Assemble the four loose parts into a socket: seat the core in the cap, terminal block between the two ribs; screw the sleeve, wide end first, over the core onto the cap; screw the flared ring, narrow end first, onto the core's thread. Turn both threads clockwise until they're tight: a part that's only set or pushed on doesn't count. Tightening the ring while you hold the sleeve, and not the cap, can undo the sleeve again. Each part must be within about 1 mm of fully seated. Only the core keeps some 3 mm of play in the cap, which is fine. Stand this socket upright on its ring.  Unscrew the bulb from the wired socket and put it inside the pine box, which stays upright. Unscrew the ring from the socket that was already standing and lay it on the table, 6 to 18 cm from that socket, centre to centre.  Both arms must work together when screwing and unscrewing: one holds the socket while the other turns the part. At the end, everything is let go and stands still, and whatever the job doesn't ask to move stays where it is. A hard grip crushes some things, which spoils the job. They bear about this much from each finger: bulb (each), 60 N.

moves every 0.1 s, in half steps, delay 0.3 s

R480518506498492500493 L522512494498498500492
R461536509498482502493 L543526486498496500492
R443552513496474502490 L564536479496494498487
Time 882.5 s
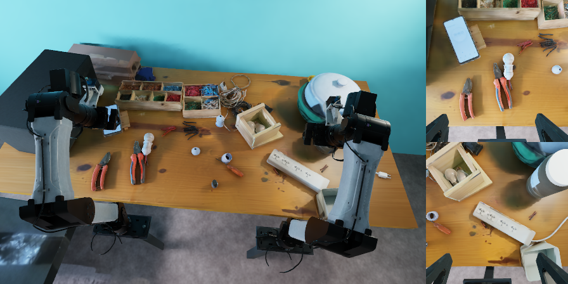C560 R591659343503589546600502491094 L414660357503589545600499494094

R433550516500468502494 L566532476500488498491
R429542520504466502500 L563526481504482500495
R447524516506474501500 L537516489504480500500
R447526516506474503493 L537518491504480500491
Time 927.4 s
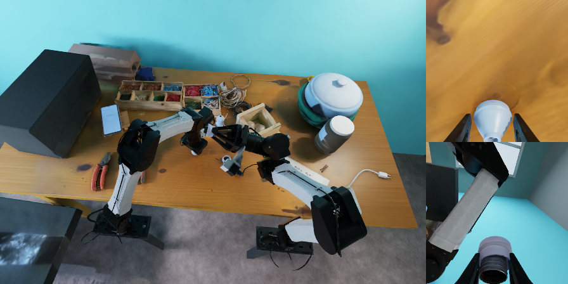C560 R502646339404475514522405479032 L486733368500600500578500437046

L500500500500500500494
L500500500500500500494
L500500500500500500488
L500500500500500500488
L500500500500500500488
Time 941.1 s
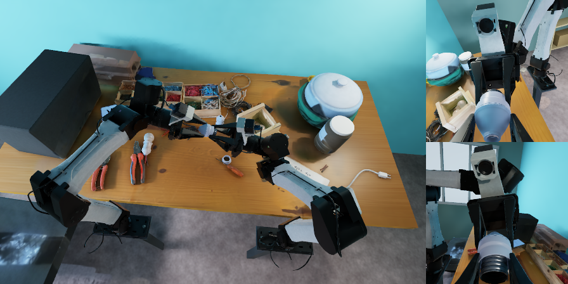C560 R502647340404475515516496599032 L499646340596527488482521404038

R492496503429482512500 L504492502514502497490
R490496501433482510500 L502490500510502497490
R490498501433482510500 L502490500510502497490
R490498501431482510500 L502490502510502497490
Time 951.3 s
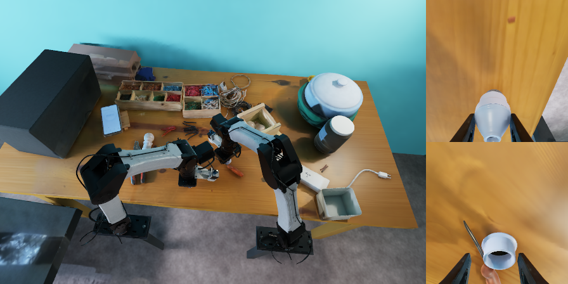C560 R520731357499600499576501565053 L482724327499600500499500400038

R502508498 L504510504
L504506504
L504504502
hold
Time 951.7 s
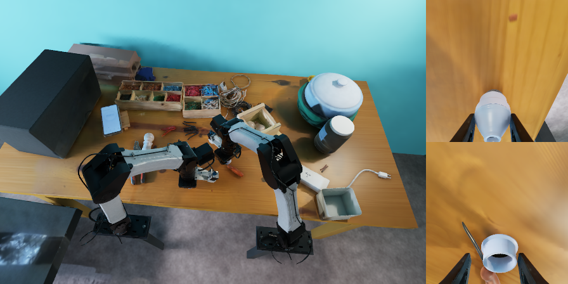C560 R521732356499600498576501565053 L482727327499600500499500400038

hold
hold
hold
R504498504
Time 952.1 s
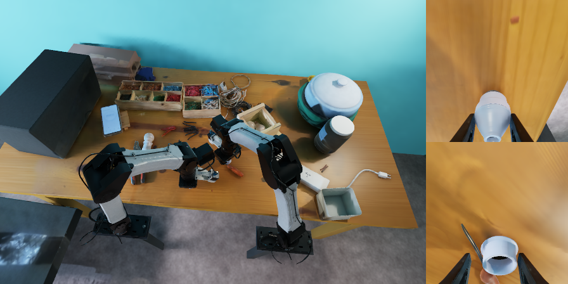C560 R521732357499600499576501565053 L482727327499600500499500400038

R507500507
R507500507
R504498506
R502500504
R502500504
R502500504
R502498504
R502498504
R502498504
R502498504
R500496504
R500496504
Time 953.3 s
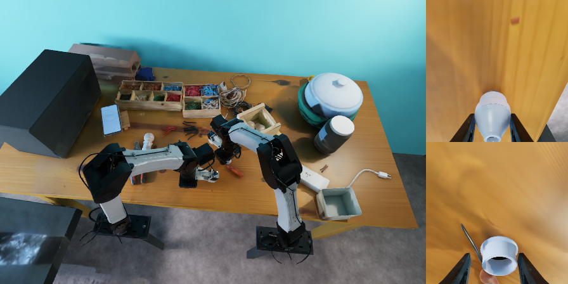C560 R521733357499600499575501566053 L482727327499600500499500400038

R498496502
hold
hold
hold
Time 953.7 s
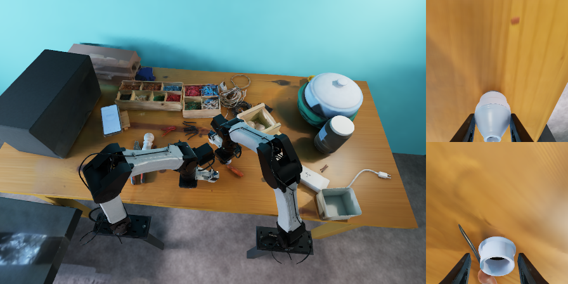C560 R521732357499600499575501566053 L482727327499600500499500400038

R500500500500500500495 L498500500500500500520
R500500500500500500495 L500500500500500500520
R500500500500500500490 L500500500500500500512
R500500500500500500490
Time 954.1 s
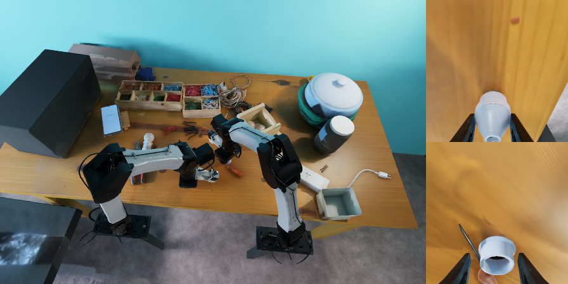C560 R521732357499600499575501566051 L482727327499600500499500400045

R500500500500500500490
R500500500500500500490
R500500500500500500490
R500500500500500500490
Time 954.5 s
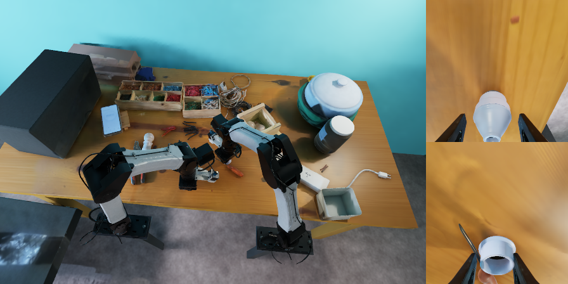C560 R521732357499600499575501566038 L482727327499600500499500400057

R500500500500500500490
R500500500500500500495
R500500500500500500495
R500484500500500500495 L500482500
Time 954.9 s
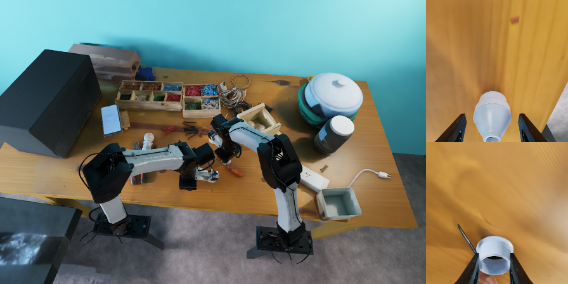C560 R521732357499600499575501566033 L482727327499600500499500400057

R500468500500500500505 L500464500
R498450500502504504500 L500440502500500498500
R498436498503506510500 L504416506501498494500
R494438497508516521500 L503418510500490480500
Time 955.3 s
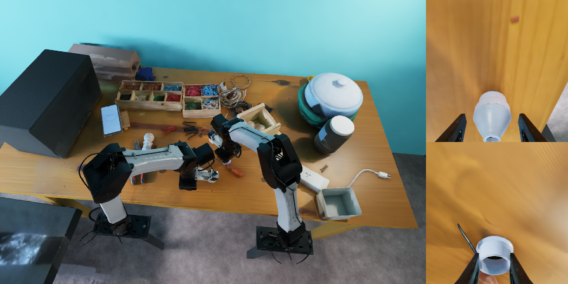C560 R521731357499600499575501566033 L482727327498600500499500400057

R488434499515524535500 L499430514499484466500
R480438498518530545500 L497446516496478456507
R472450498518532551500 L501460516496478452507
R464456505517530555500 L511466515497480446506
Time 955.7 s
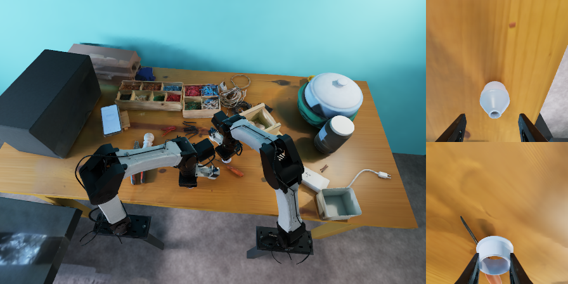C560 R521725357495600500578504562033 L482718329505600500502500400057

R460456507519530557500 L522464520501480442500
R457450512519528561500 L526460526505482437500
R455446514521526562500 L531454530509484435500
R455442516519524565500 L533452531510488433505
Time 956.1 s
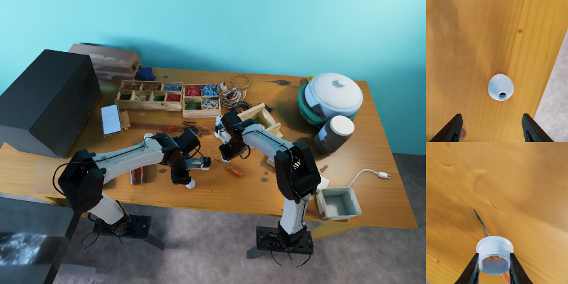C560 R520721355476597508584517551033 L479715331524597499515496401066

R455438516521522564500 L533448533512490433505
R455434516522518566500 L533444535516494432506
R453432514522514568500 L531440538520496432500
R453426516522510570500 L531436538524500432500
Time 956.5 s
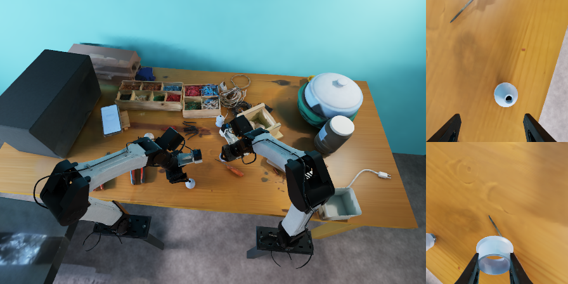C560 R517718354455588517584535541033 L479713334548588505524492403071

R453424514522506570500 L529432540528502431500
R453418512524502570500 L530428542532506431505
R455412510524498572500 L527424540537510433505
R456406508526492572500 L525420540543514434500
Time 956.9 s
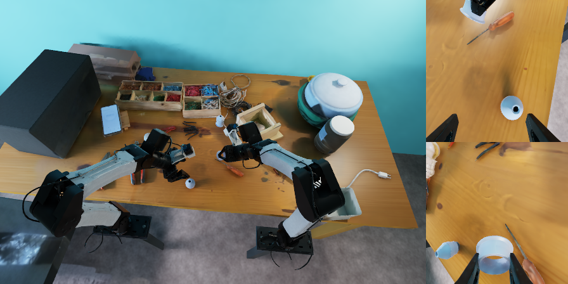C560 R514715354435572525575555536033 L480711338568572512528490405074

R458402505526488570500 L525416540547518436500
R458400502528480568500 L521418538549522440500
R459406495528474566500 L519422537549524444500
R463416489525468562500 L515420531554528447500
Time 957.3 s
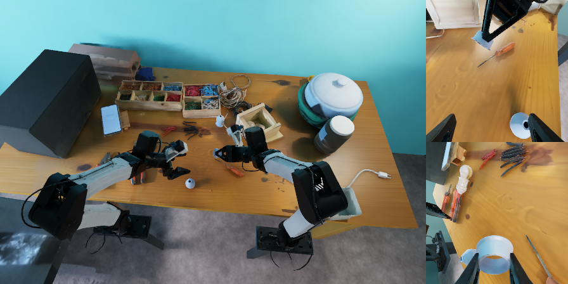C560 R510710355418549530558573538033 L481707343585549519525493404079

R466420483525464558500 L512418527558532451500
R468414479526458552500 L508418523561536457500
R472412474528454548500 L504420520563538461500
R478418476527462536500 L508420519563538465500
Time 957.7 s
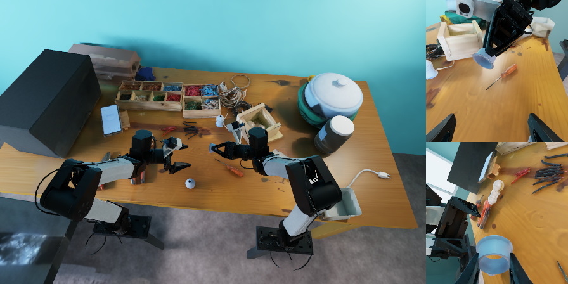C560 R504702356406523523532583547033 L483703349595526518518503402079

R486424479526470528500 L512420521564538469500
R494440480524480518500 L509430509552530478500
R499456484519486512500 L512444499541520485500
R499470488513492509500 L514458495529512490500
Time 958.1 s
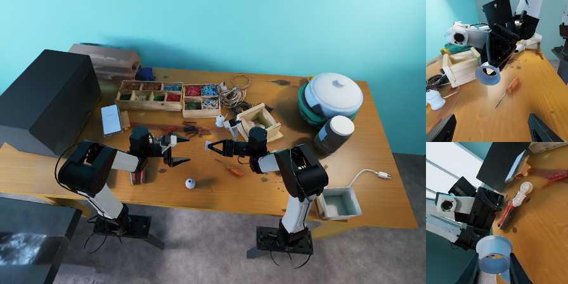C560 R500696355400505508509584554033 L484698354599508506505520402079

R501476492511494507500 L518468498522508494500
R501480494510496505500 L520476502516506495500
R501480494510498505500 L520478502514504495500
R500482496510498503500 L520482504514502495500
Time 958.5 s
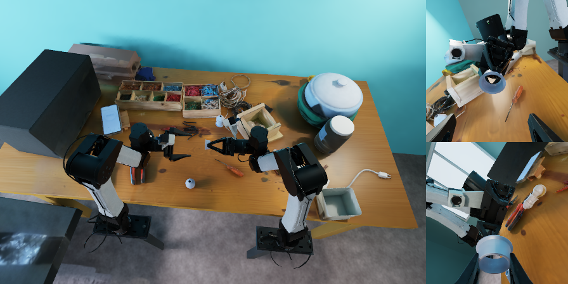C560 R500693354400502504504582557033 L485694354600502500500532405079

R500486496508498503500 L517482507512500497500
R500490498 L511480509512500497500
R500492498 L507480511512498497500
R500496500 L505482512512498497500
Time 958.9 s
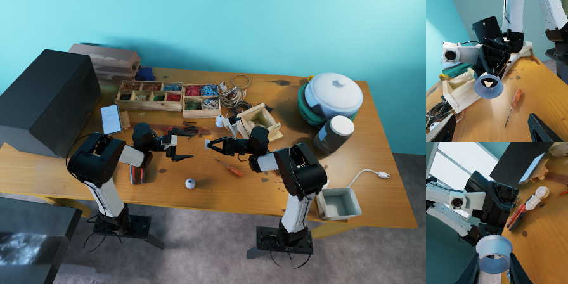C560 R500691353400500503502580560033 L488693353600502497496533406079

L505482510512498497500
L503482510510498497500
L503486508510498497500
L502488504508500497500
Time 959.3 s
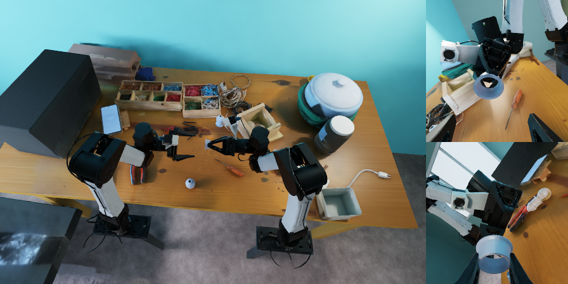C560 R500691353400499502501579561033 L489693353600501497496534406079

L500490502506500498500
L500492500
L500496500
hold
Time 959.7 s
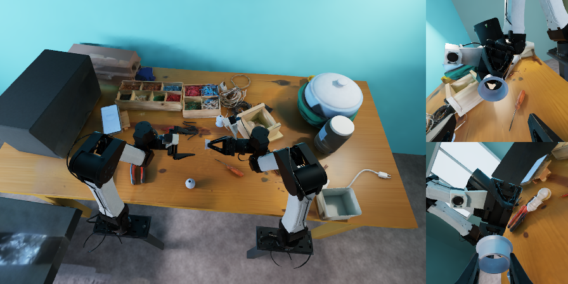C560 R500691353400499502501579561033 L489691354600501497497537407079

hold
hold
hold
L518500498
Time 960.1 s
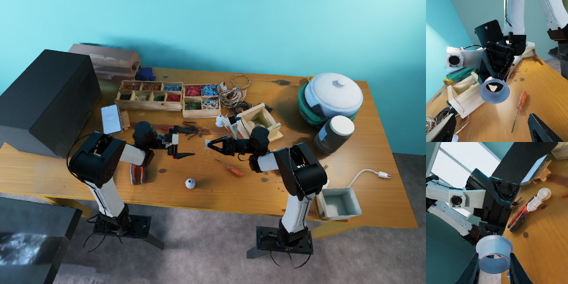C560 R500691353400499502501579561033 L489691354600500497498539408079

L534500495
L534500497
L530504501
L525508506494496502500
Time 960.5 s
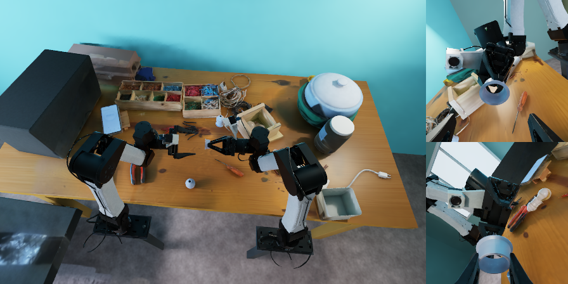C560 R500691353400499502501579561033 L491690354600500496497540408079

L525510506494494502500
L517512507492496503500
L514514505492496503500
L513512507494496502500
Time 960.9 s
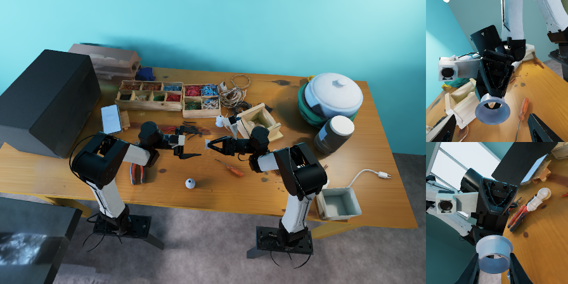C560 R500691353400499502501579561033 L496689353600499496497541409079

L516512505494496502500
L516512505494498504500
L514512505494498504500
L512512505494498504500
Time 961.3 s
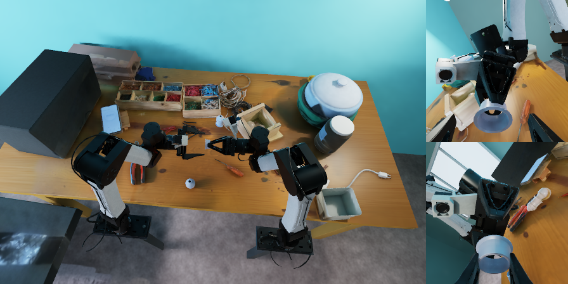C560 R500691353400499502501579561033 L499689353600499496497541409079

L508514505494498502500
L504514504494498502500
L500514504494498502500
L500510504
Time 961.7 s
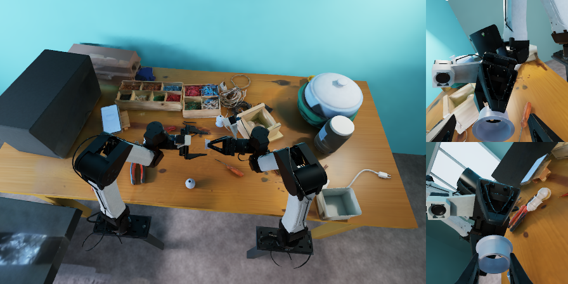C560 R500691353400499502501579561033 L501688353600499496497540409079

L500508504496498502494
L500510502496498502494
L500510502496498502488
L500508502496500502488
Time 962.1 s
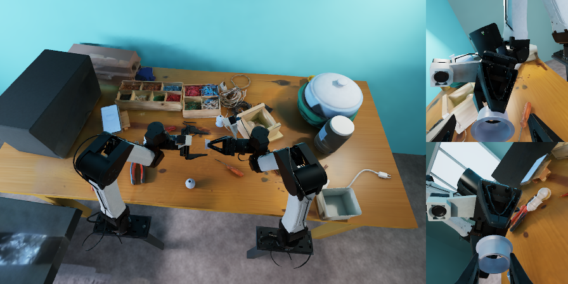C560 R500691353400499502501579561033 L501689353600500497497540408076

L500508500496500502488
L500506500498500502488
L500502500500500500488
L500500500500500500488
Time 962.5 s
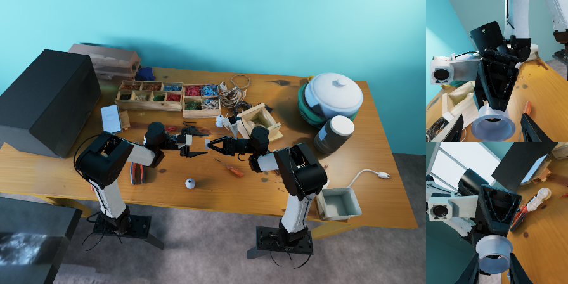C560 R500691353400499502501579561033 L501690353600500497498538408060

L500498498502500500488
L500498498502500500488
L500498498502500500488
L500498498502500500488
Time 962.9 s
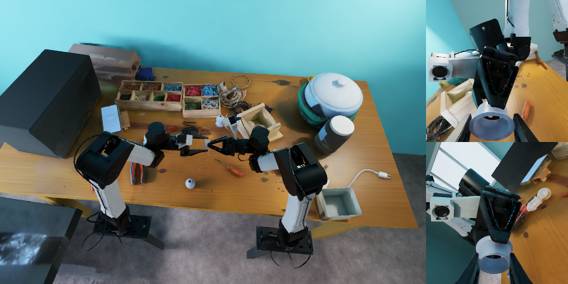C560 R500691353400499502501579561033 L501690353600501498497538407041

L500498498502500500494
L500498498502500500494
L500498498500500500494
L500498498500500500504
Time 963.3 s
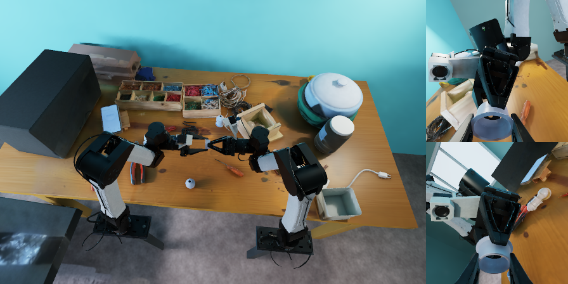C560 R500691353400499502501579561033 L501690353600501498497538407040

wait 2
R500500500500500500521
R500500500500500500521
R500500500500500500513
hold
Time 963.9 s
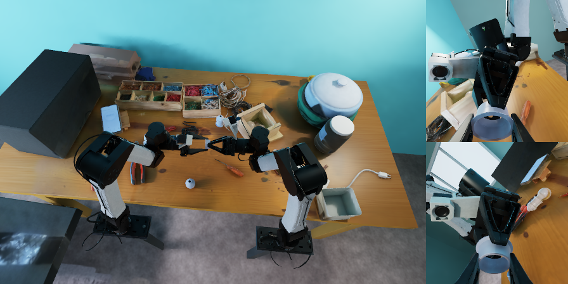C560 R500691353400499502501579561040 L501691353600501498498538407040

L498496500
hold
R516500499 L471498508
R532500499 L443498517
R542506493498504496500 L432498530
R545516482495508492500 L437498535
R511534461492512479500 L465496517456508500500
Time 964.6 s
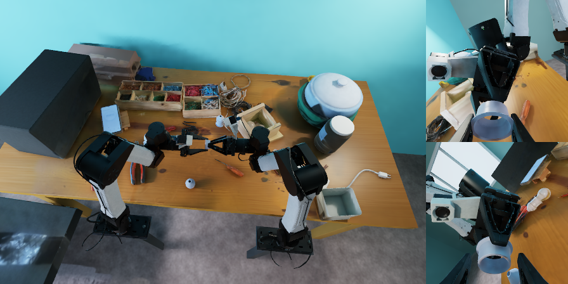C560 R502690354400499503501579562053 L499691354600501499498538407040

R480550454491518469500 L486496505410510500500
R464560455492518456500 L498500500372510501500
R458576455492516447500 L500502502352508502500
R467588465491514439505 L500502504342506503500
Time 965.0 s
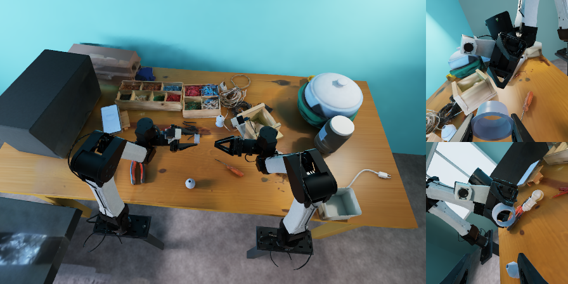C560 R506688351401504510509577563053 L491690359600501500500524403040

R474588472493510434505 L499504506336504504500
R478578476498502434500 L499504506334504504500
R482572473500498434500 L499504506332504504500
R487568469503492436500 L499504506332504504500
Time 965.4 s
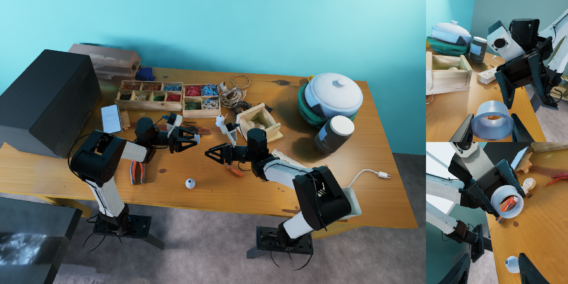C560 R498693344405527514530573562057 L491690358600501498499454411040

R491566467503488436500 L499504506332504504500
R493564466505482437500 L499504506334504504500
R495566466505480437500 L499504506334504504500
R497574464503476438505 L499504506380504502500
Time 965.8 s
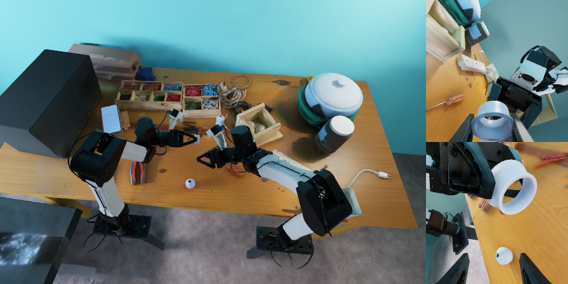C560 R492697341415551513546560566057 L491690358600501498500404472040

R501576462501474438505 L499504506426502500500
R501572464503472440500 L499504506462502501500
R503566466503470440500 L499504506482502500500
R503564466503468442500 L499506506490502501500
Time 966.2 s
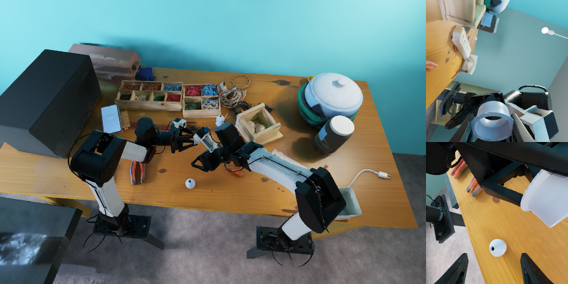C560 R489700338429570509551543575062 L491690358600501497502406535040

R505562465503466442500 L499504506
R509560463503464442500 L499504506
R511558463503464444500 L500504504
R511556463503462444500 L500504502
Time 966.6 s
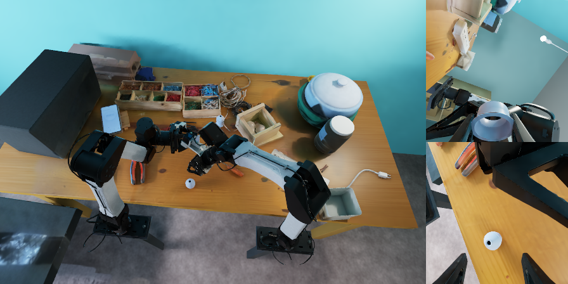C560 R485704336446584504547526584062 L491689358600501497502409542040

R513556463501462444500
R515556465501462446500
R519552466500464448500
R524548470498470454500
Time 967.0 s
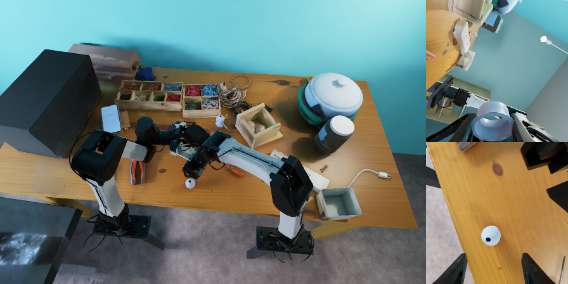C560 R482706333464593502536512593062 L491690359600501497502410543040

R522544472498472456500
R522544472498472458500
R518544472497472460500
R520542472495476464500
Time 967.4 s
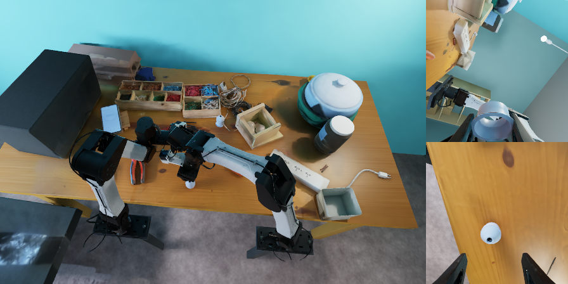C560 R480709331479598501523503597062 L491690359600501496502410543040

R524540476495482466500
R526536478494488472500
R525534482492492479500
R523534482492494481500
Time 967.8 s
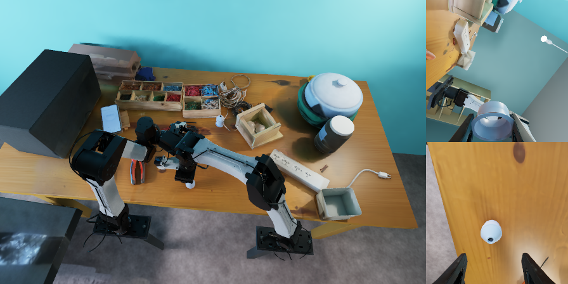C560 R479710329489599502512499599062 L491690359600501496502410543040

R519534482493496483500
R517534483493496483500
R515528485493496487500
R509518489495498490500
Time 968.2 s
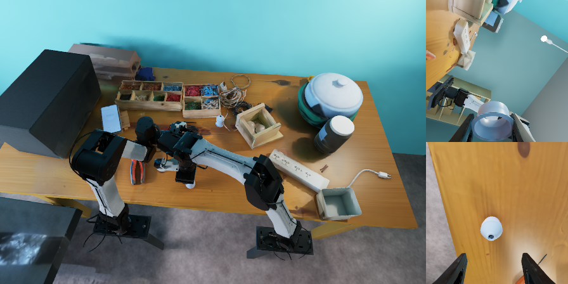C560 R480711329493600502510498599062 L491690359600501496502410543040

R506504496
hold
hold
hold
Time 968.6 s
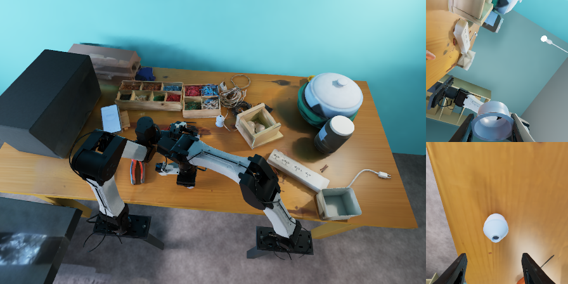C560 R482714327499600499509501600062 L491690359600501496502410543040

hold
R496520498
R496536496
R496548496500498502500
R500544496
R498540500
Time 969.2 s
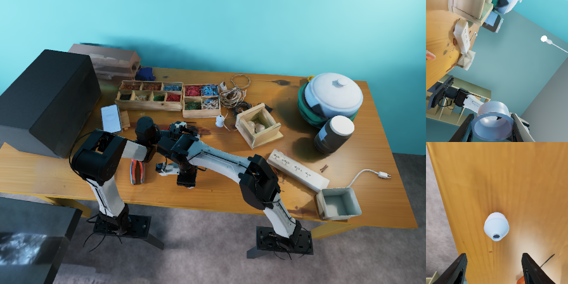C560 R482715327499600499508501600062 L491690359600501496502410543040

R494534501
R494534501
R498536498
R498534498
